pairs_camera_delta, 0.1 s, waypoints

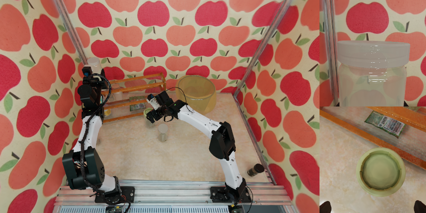R -39 44 888, -50 17 85, 70 -50 51, 95. L -320 -177 726, -8 -90 42, 100 -5 8, 54. Camera 883, 0 -65 -76

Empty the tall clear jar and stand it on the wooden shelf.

R: position x=+4 y=-17 z=-4 rotation rx=+4.0 ry=+1.9 rz=+0.3 grip=+1 | L: position x=-13 y=-3 z=+6 rotation rx=-0.1 ry=+0.5 rz=-2.5 grip=-18
